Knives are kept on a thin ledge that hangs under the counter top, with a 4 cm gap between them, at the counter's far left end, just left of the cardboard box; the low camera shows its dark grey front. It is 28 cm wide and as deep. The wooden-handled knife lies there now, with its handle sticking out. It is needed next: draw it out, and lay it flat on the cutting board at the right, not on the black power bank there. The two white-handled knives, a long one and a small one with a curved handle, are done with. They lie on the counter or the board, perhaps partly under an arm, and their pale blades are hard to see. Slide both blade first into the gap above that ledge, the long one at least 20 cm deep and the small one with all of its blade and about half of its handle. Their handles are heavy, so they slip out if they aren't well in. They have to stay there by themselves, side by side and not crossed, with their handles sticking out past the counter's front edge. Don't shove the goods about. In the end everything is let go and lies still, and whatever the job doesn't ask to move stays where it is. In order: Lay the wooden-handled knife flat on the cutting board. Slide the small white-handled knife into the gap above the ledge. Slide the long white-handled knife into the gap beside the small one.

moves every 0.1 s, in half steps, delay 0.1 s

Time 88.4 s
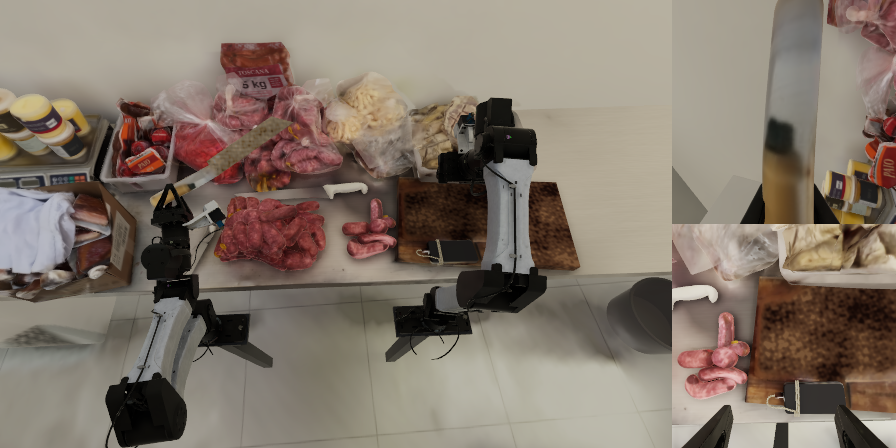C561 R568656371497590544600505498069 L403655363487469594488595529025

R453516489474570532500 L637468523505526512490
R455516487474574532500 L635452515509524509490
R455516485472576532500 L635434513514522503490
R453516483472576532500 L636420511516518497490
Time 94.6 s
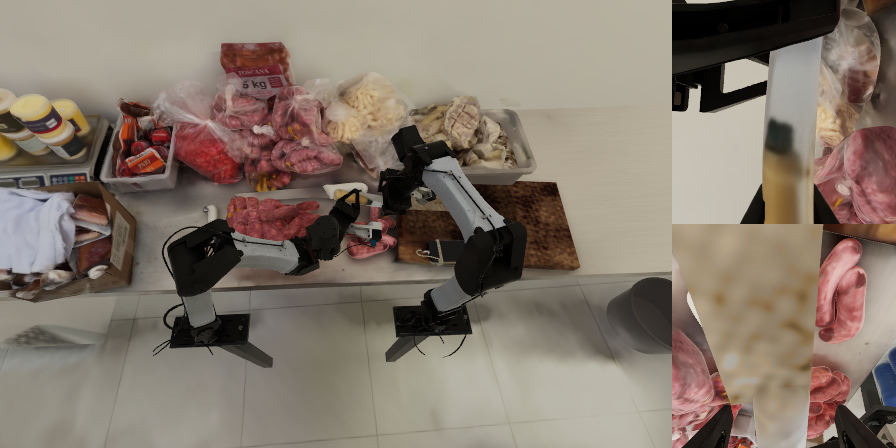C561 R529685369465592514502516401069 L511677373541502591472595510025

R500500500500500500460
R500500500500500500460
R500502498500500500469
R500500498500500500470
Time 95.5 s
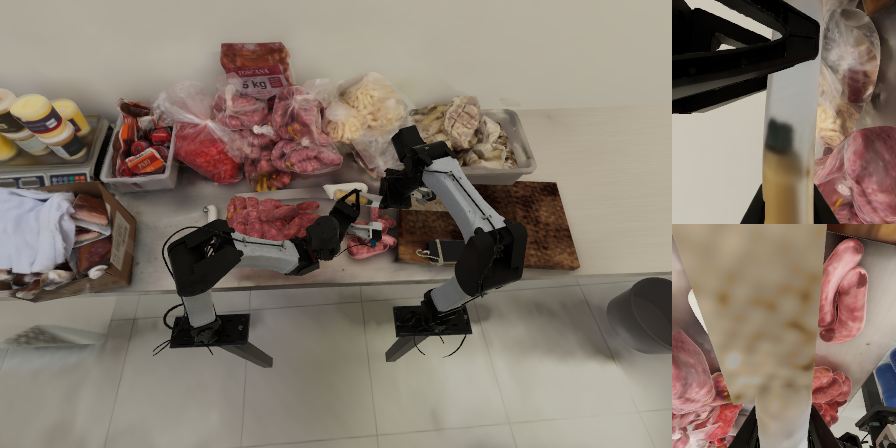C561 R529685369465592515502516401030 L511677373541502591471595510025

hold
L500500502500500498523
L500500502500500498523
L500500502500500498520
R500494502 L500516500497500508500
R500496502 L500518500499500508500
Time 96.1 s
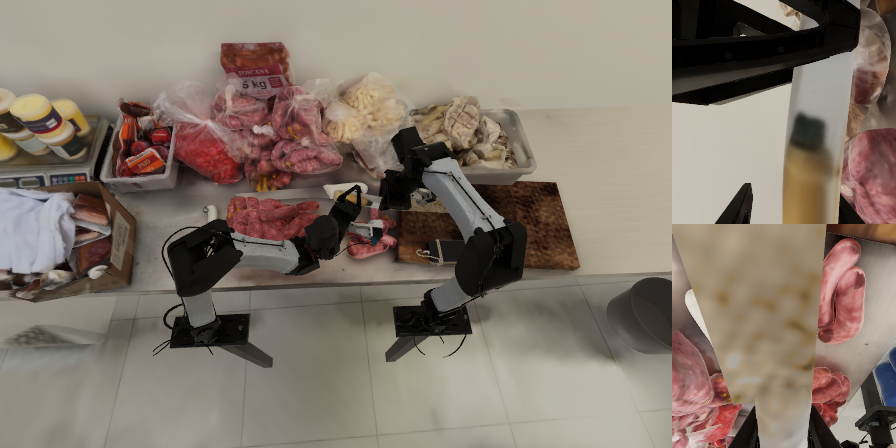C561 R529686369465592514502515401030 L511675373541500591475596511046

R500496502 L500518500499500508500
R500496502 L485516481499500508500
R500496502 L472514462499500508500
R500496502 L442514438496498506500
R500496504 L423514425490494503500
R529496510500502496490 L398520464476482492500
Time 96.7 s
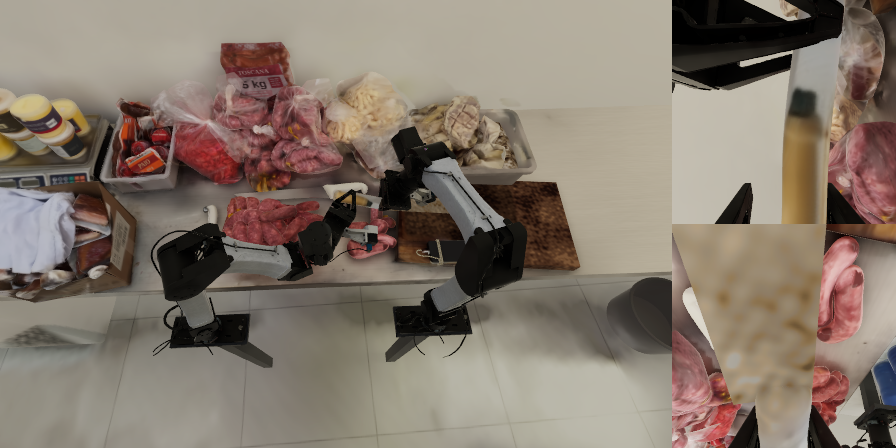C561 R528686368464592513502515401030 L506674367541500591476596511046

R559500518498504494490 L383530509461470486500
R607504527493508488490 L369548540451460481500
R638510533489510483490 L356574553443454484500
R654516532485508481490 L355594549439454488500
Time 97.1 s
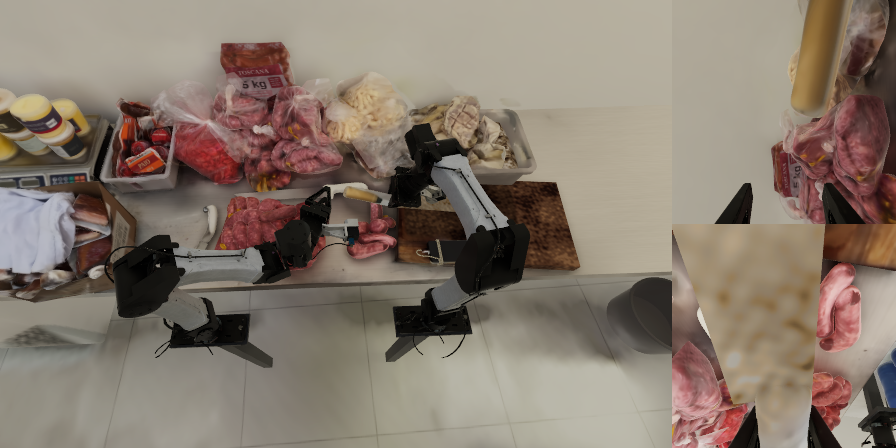C561 R538684371466593514498514401030 L489668367530506595492600497047

R657520526483504479490 L355600543437456488500
R655520520483502479490 L356590535437456484500
R655518518481502481490 L360578527439456480500
R653522518481502481490 L365572516439456478500
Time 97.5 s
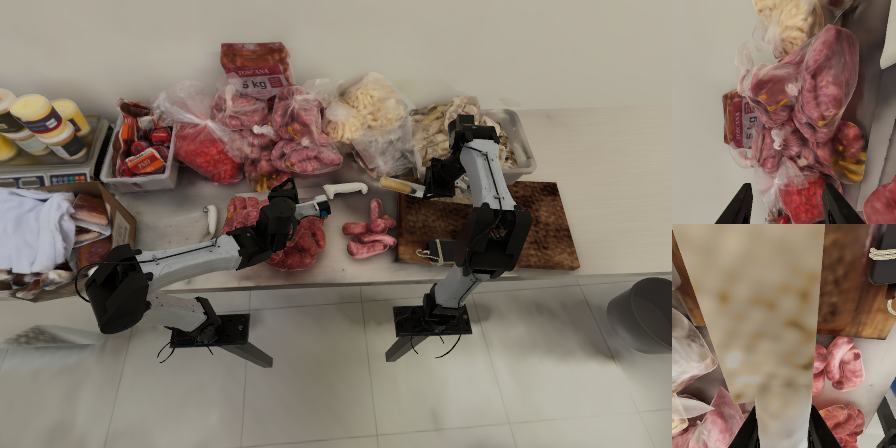C561 R564686378476596512490510401030 L466674377507527596510596473047

R653528518481502481490 L367574508437456478500
R637552513481502483490 L370576498437456478500
R626572508481502485490 L372576490437456476500
R592592502483500489490 L377572480438456474500
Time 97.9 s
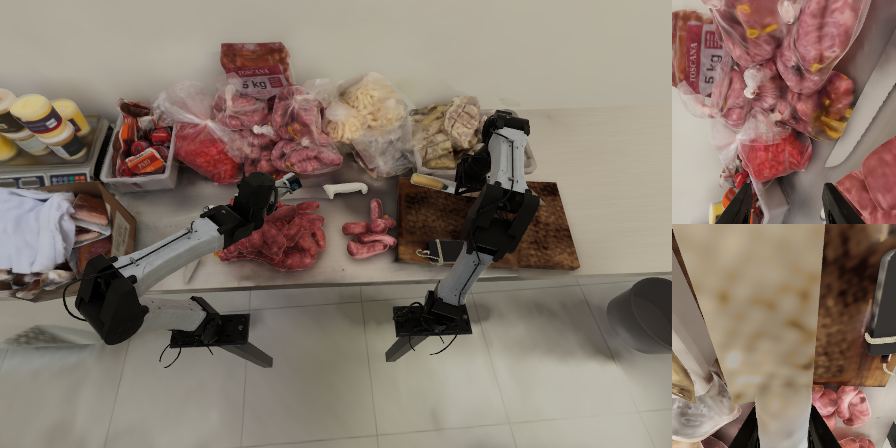C561 R587690383485599507485505401030 L444677383490548587534584458047

R568602506489498489490 L381568474438456474500
R542588507495498492490 L390570469438456472500
R526578504496498494490 L396576465436456472500
R518552505 L400582460434456472500
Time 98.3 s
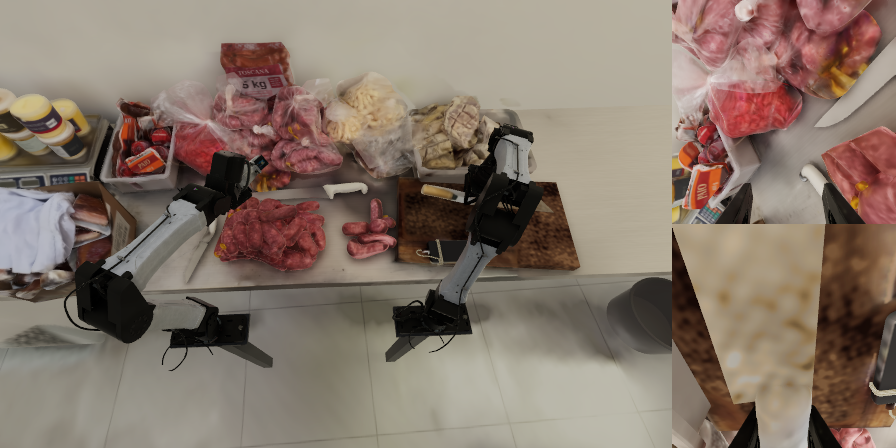C561 R596703384488599502485500401030 L424678384479566572559567456047

R516534503 L405580456434456470500
R514526499 L413576452436454466500
R510524495494502498490 L419576449436454464500
R509524491492502499490 L431578448436454462500
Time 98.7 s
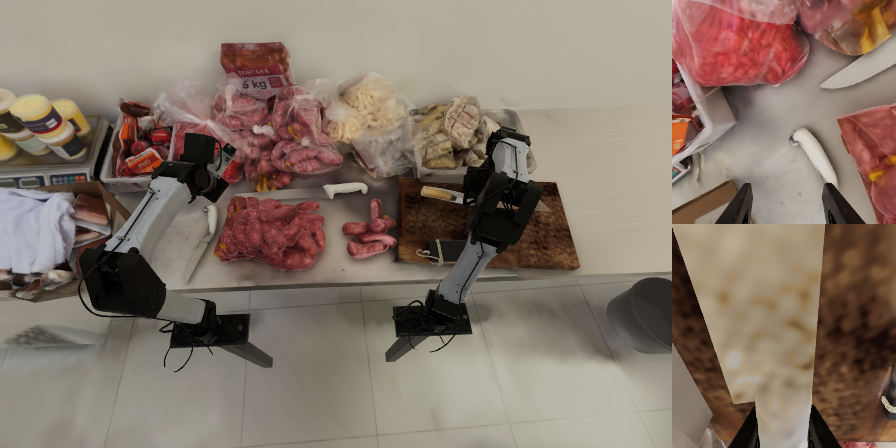C561 R597705385490599504486503401030 L406683384475583550580547463047

R509524489492502499490 L439580446436456462500
R507522488492502499490 L455584447436456460500
R506514492 L467588450437456458500
R504504496 L493594455435454456500
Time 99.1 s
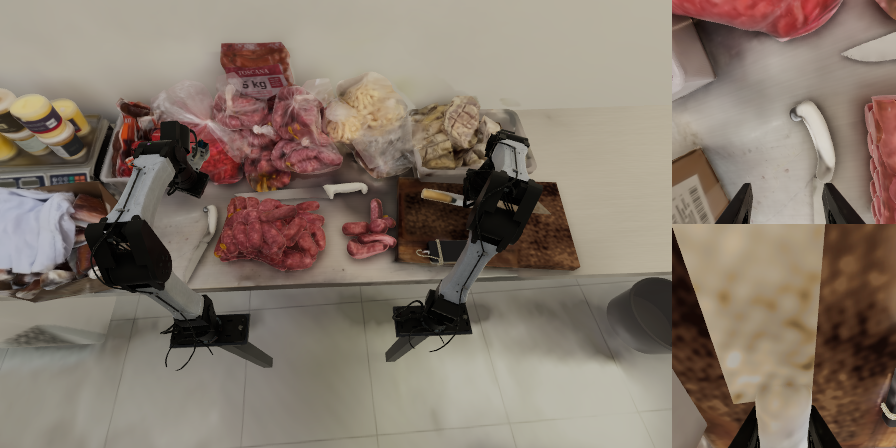C561 R598708384490599502486500401030 L393690383480594527594526478047

L513600459435454454500
L530600462437456454500
L540596462439458456500
L541578460446466463500
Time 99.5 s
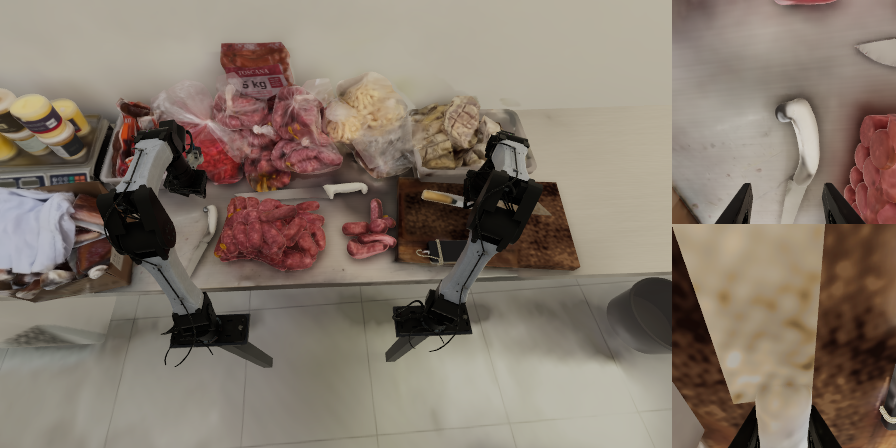C561 R598708384490600501486499401030 L391702385495600505600505497047

L537562458452472469500
L529540452461482478500
L521526451467490484500
L515522451471494488500
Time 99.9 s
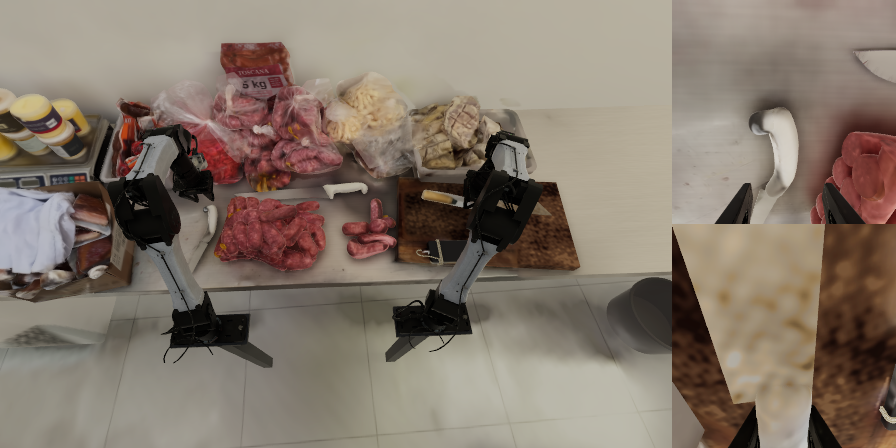C561 R598708384490600501486499401030 L395708387506600495599494509047

L513522453473496490500
L511522453473498490500
L511522453473500490500
L509520456474500492500
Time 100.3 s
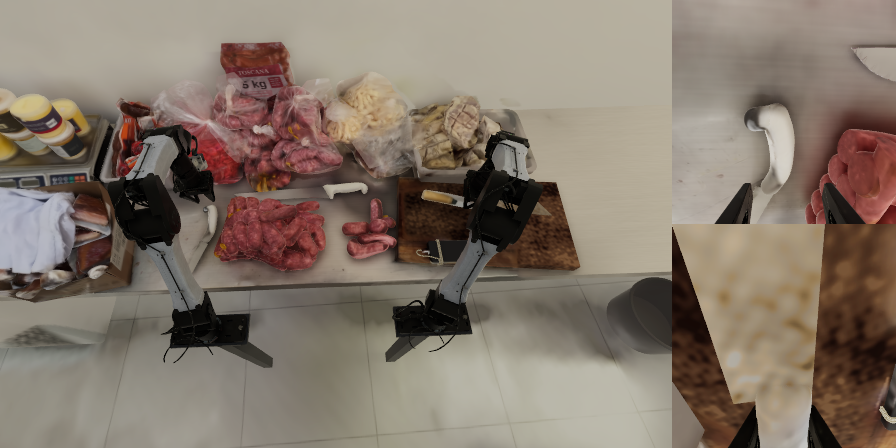C561 R598708384490600501486499401030 L395709386508599492599493511047

L508516462478500495500
L506506472486500497500
L505500482492502497500
L503500490
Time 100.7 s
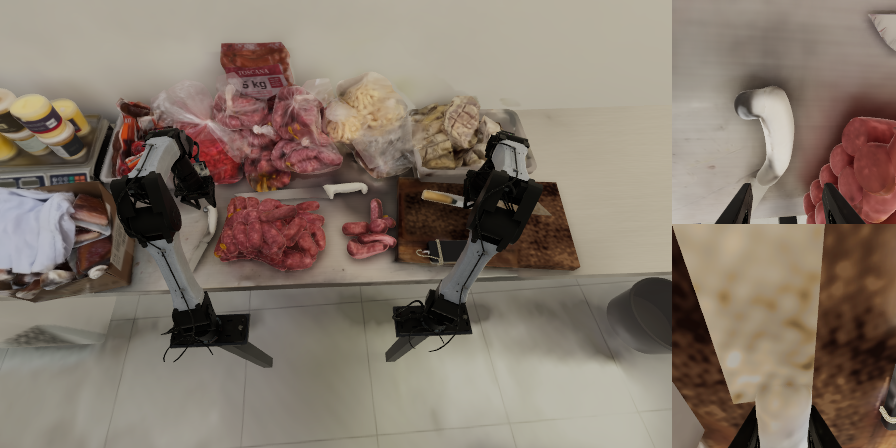C561 R598708384490600501486499401030 L396711381511598484599491512047

L502500494
hold
hold
hold
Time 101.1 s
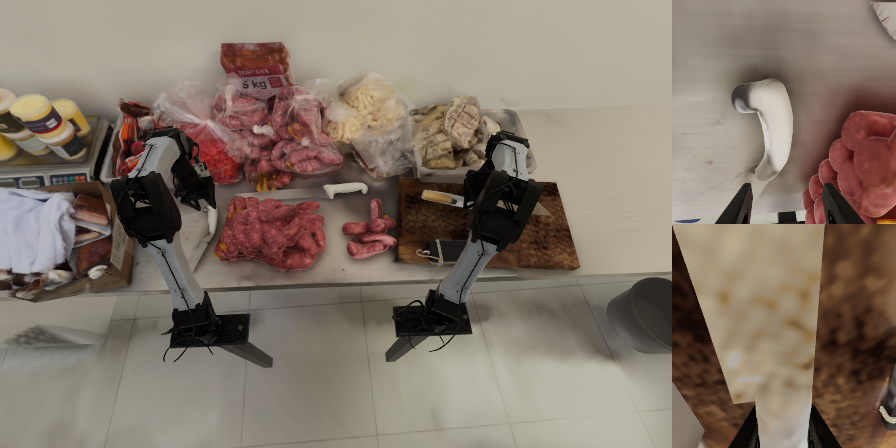C561 R598708384490600501486499401030 L397711381511598482599491512047

R500514500 L500520496
R500530500 L501540490
R500550500 L501564490
R498566498 L498574498506500502500
R500564500 L495564512510498503500
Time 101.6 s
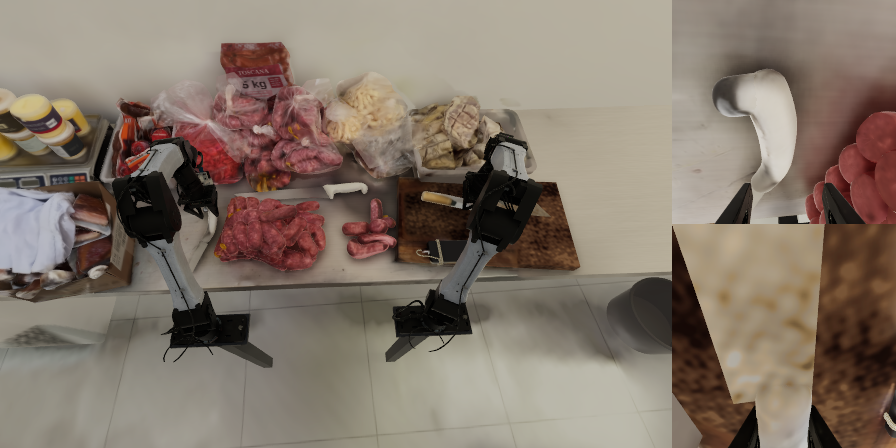C561 R598711384491600501486500401030 L397718376512597477599490512047

R500556504 L493556520512498503500
R502544506 L492540526512498503500
R500536504 L493536520510498503500
R500528502 L495524516506500502500
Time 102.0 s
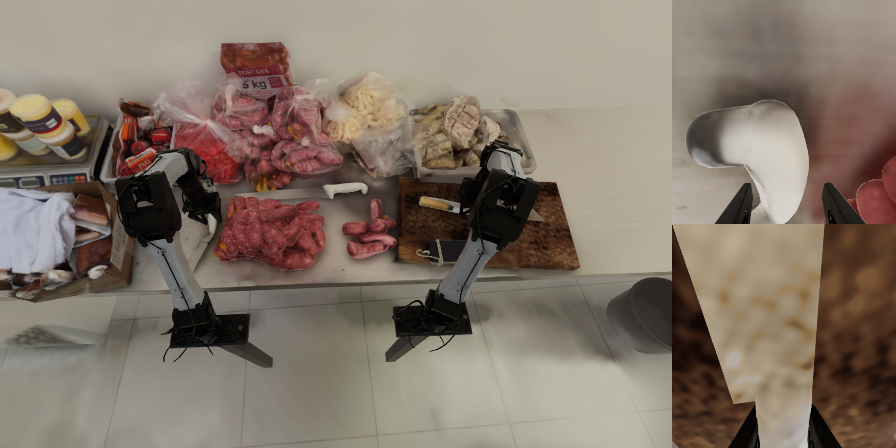C561 R598717384491600501486500401030 L397726376512597480599490512047

R498524498 L495514512
R496522496 L495510510
R496520494 L497506508
R496520494 L497506508
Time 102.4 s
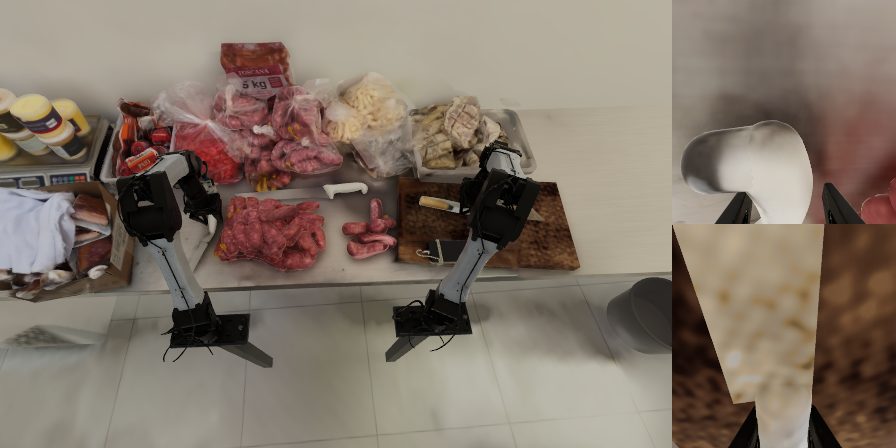C561 R599718385491600502486501401030 L397727377512597481599490512047

R496520494 L498506506
R496516494 L498506506
R498510498 L498506504
L498506504
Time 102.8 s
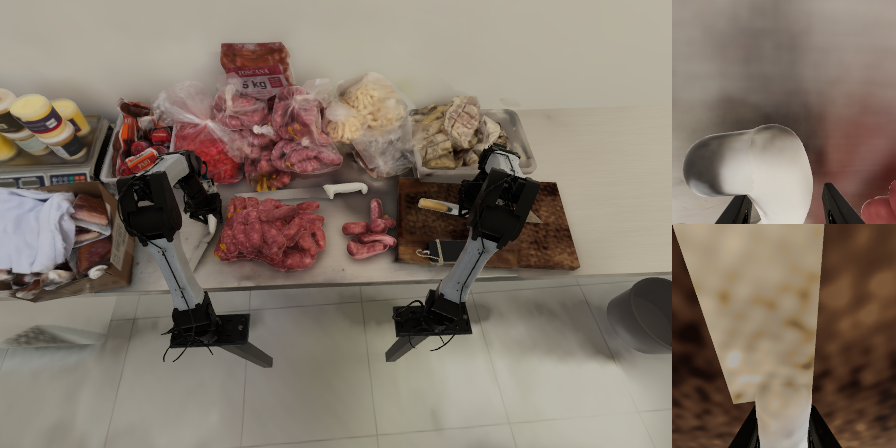C561 R598720384491600501486500401030 L397728377512598482599491512047

L498506504
L498506504
R498502500500500502522 L498506504502498500494
R498502500500500502522 L498506504502498500494
R498502500500500502520 L498504504502500500488
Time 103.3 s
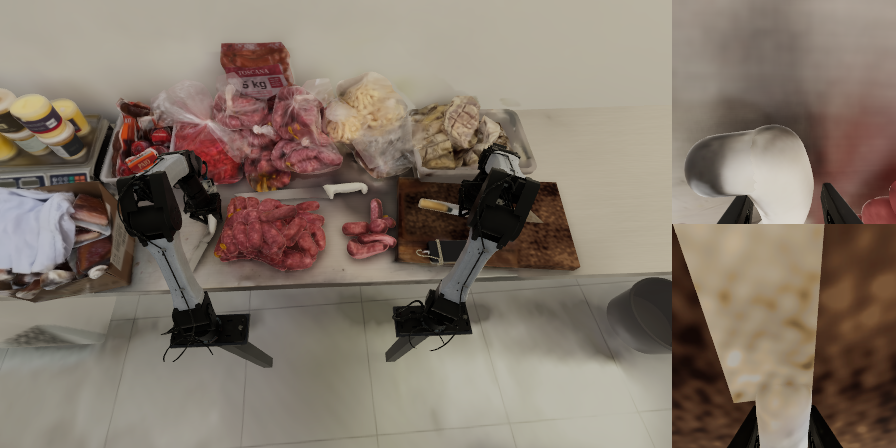C561 R599720384491600501486500401041 L397728377511598482599491512043

L500504502500500500488
L502504502500500500488
L504504500500500500488
L504504500500500500494
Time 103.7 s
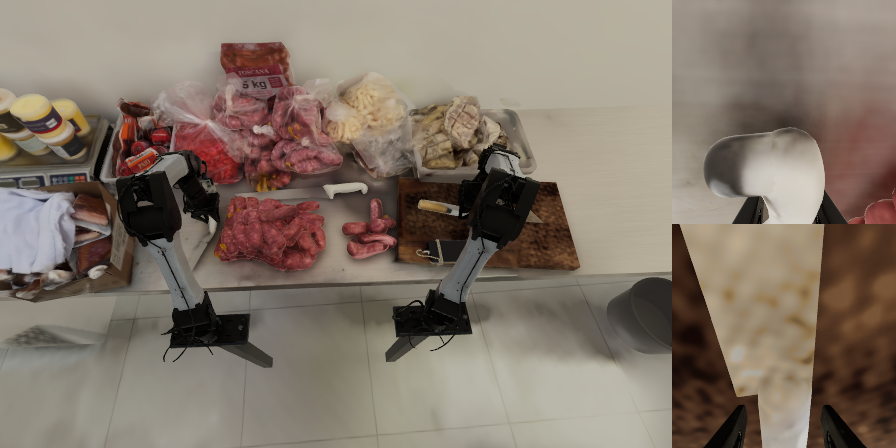C561 R599720384491600501486500401051 L396728378511598482599491512032

L502504500500500500494
L502504500500500500494
L502504500500500498504
L502504500
L502504500
L504504500
L504504500
L504504500
L504504500
R500478498 L502484498
R500456498 L502466496
R498418500500498500500 L502432494
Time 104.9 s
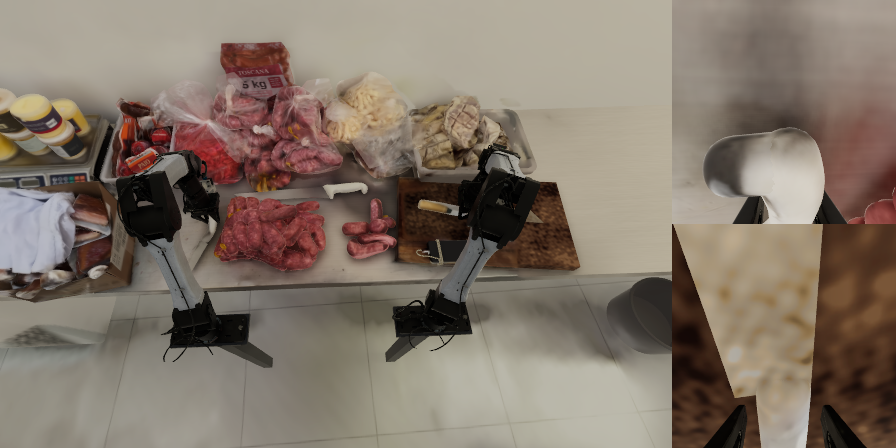C561 R598720384490599501485499401051 L396728378511598482599491512031

R498384504504496500500 L503400490
R478386503514476507500 L507370488502498498504
R456402495521458513500 L511350485504496498504
R439418490529444518500 L529340482508492497500
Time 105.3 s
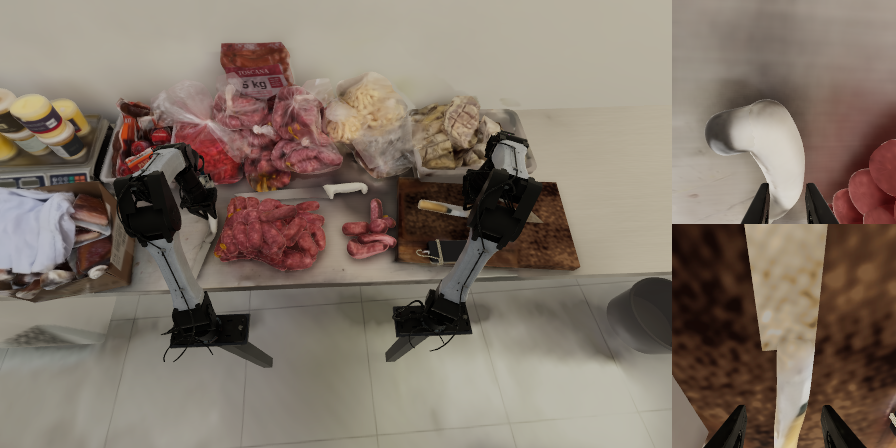C561 R598709386488599503490502401051 L397720378512597481599490512023

R500500500500500500500 L500500500500500500504
R500500500500500500500 L500500500500500500500
R504508502 L498518498496502500504
R502492504 L500488502502502502504
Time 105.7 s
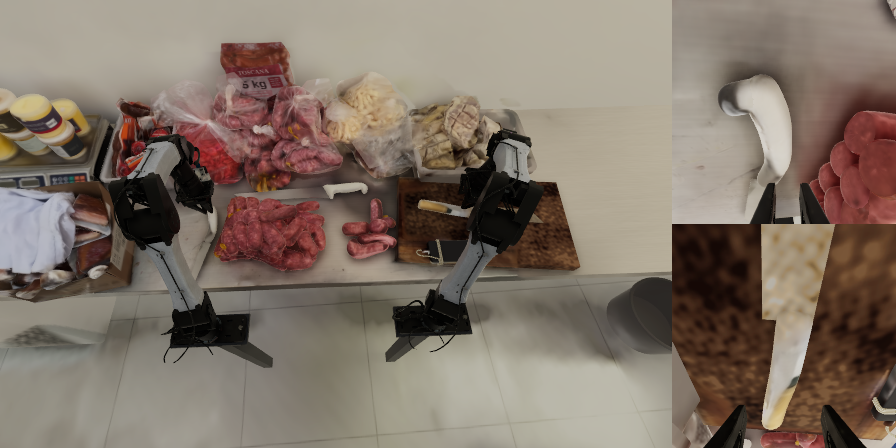C561 R595706385483599504498504400051 L397714378513598482598489514016

R502488504 L500474504506502502504
R502488504 L500474504506502502504
R502488504 L500474504506502502504
R502488504 L500474504506502502504
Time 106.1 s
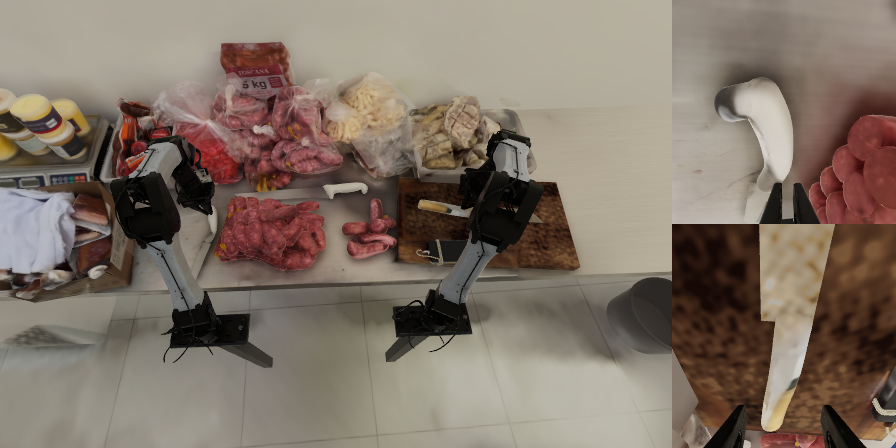C561 R595706385483598504498504400051 L397715378514597482598489514008

R502488504 L498476504506502502504
R502488504 L498476504504500502504
R502488504 L498478502504500502504
R502488504 L498484498502500502504
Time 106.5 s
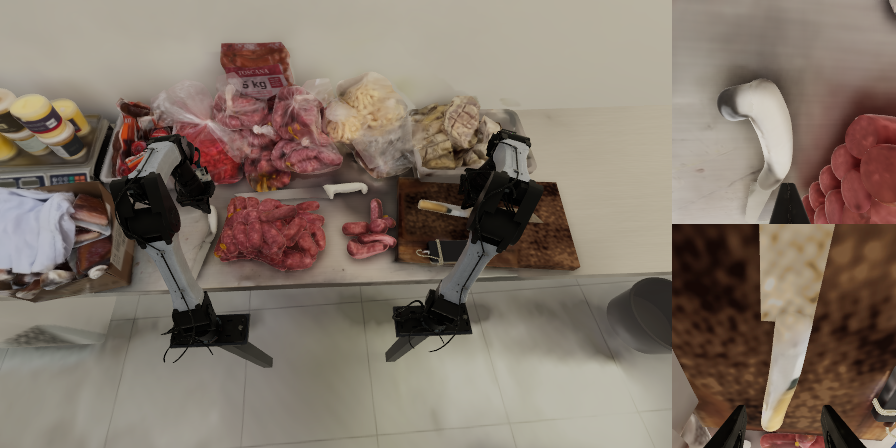C561 R595706385483598504498504400051 L397714379513598483598489514000

R502488504 L498492496
R502490504 L498500496
R502492504 L500504498
R502496502 L500504500
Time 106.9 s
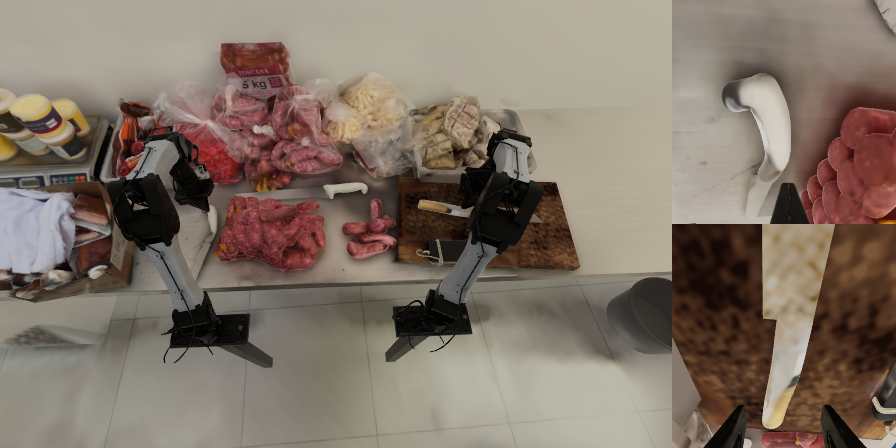C561 R595705385484599505498505400051 L397711379513598484598489514000

L500504500
L500504500
L500504500
L500504500500500500540
L500504500500500500540
L500504500500500500533
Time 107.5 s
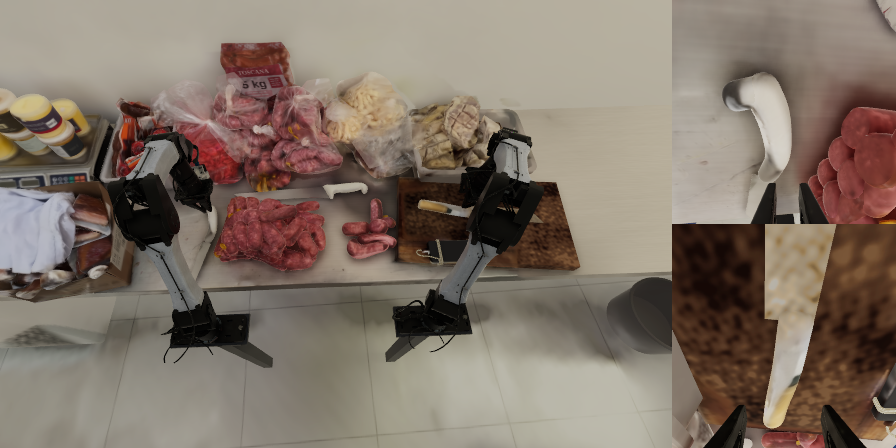C561 R595705385484599506498505400051 L397711379513598484599489514027

L500504500500500500511
L500504500500500500506
hold
hold
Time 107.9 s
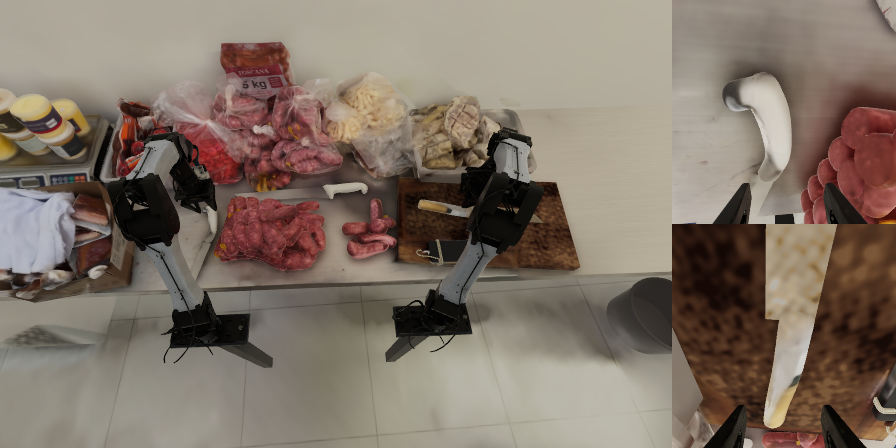C561 R596705385484599506498506400051 L397711379513598484599489514048

hold
L501510492498500502500
L501518484498500504500
L502528474496498508500
L502530470497498512500
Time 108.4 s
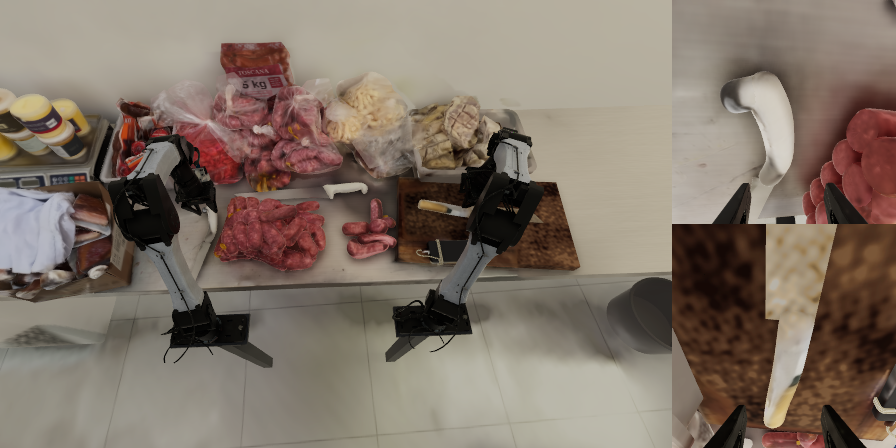C561 R596705385484599506498506400051 L397714377512598482599490514049

L504528476501496514500
L501528482505496514500
L500532494505496512500
L498534502505496508500
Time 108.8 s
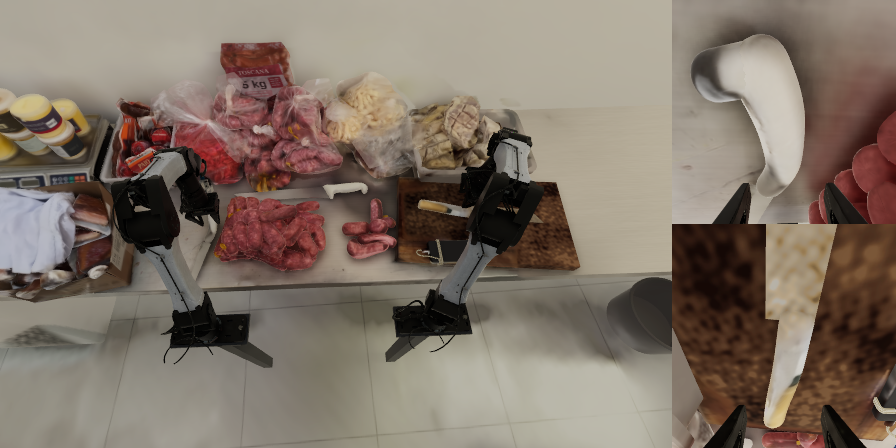C561 R596705385484599506498506400051 L398721371507597479599496514049

L497534508506498506500
L497534508506498504500
L500532506
L502528504
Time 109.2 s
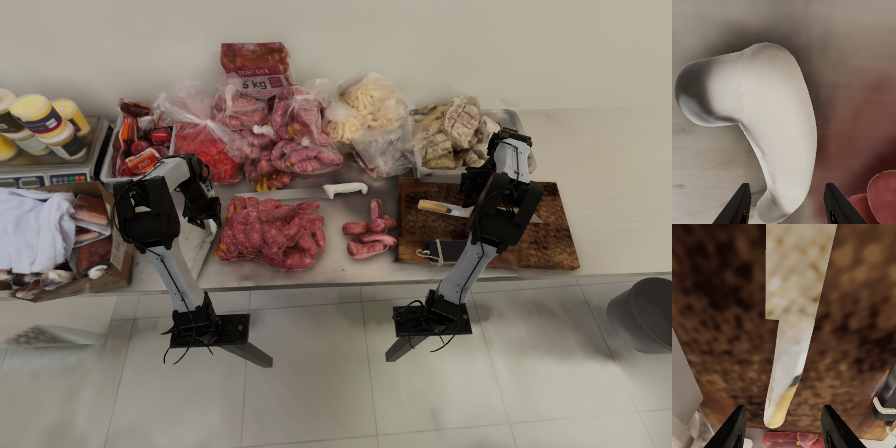C561 R596705385484599506498506400051 L397725372505598481599498515049

L502520502
L502516498
L504514496
L504514494
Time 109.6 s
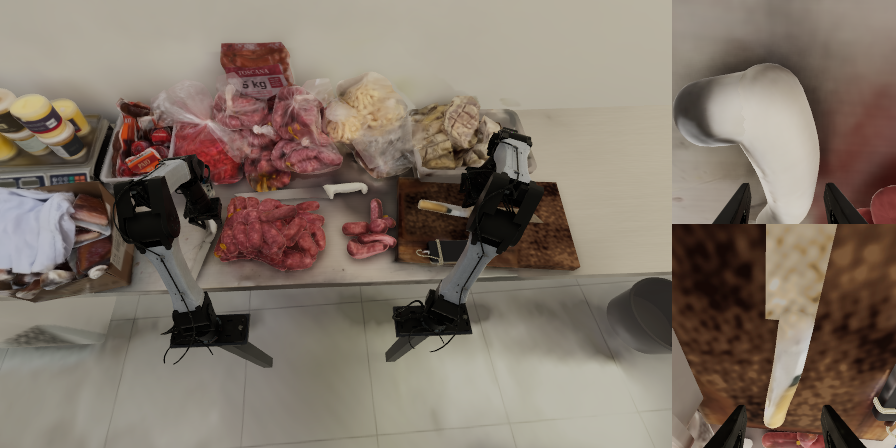C561 R596705385484599506498506400051 L397726373504599484599498515049

L504512492
L502512494
L500510494
L500506496
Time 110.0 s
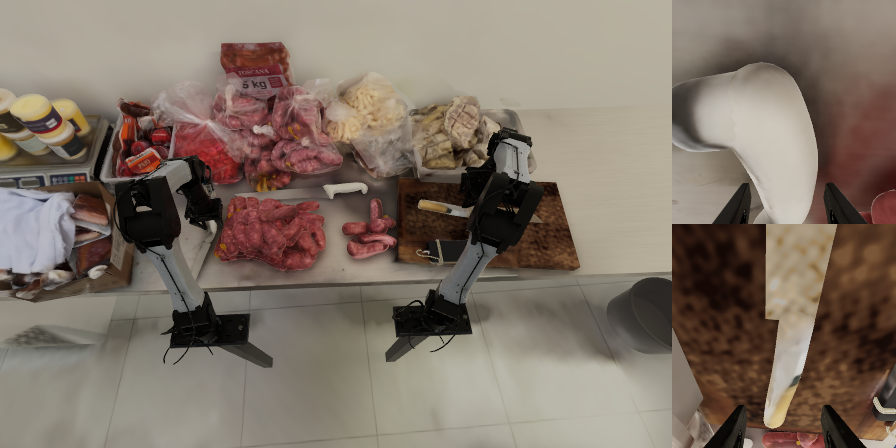C561 R596705385484599506498506400051 L398727372504598483599499515049

hold
hold
hold
L500500500500500500494
L500500500498500500494
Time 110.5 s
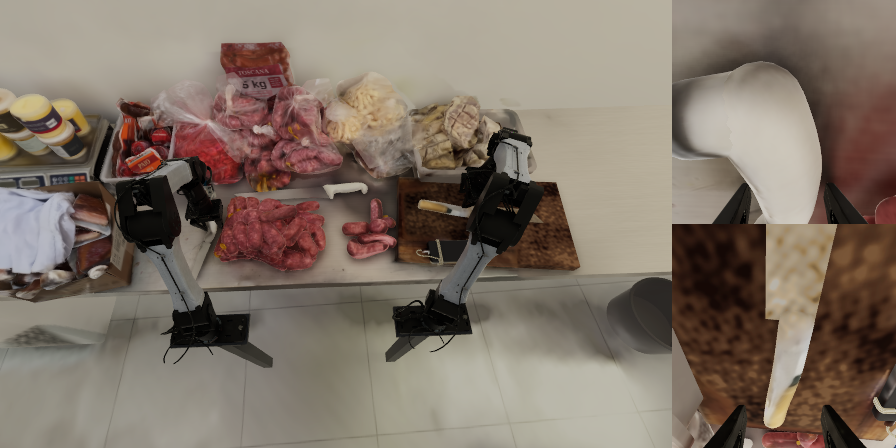C561 R596705385484599506498506400051 L398728372504598482599499516048

L500500500498500500488
L500500500500500500488
L502500500500500498488
L502500500500500498488
